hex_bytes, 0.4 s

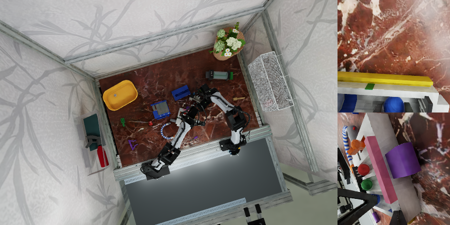R 197 1339 77, -56 64 -53, 46 77 44, 0. L 162 1339 -3, 25 97 -5, -19 0 -98, 20. Camera 1378, 0 100 5, 100 0 0

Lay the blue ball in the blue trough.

800800800800800800FFF80280A7FF80D810808A43
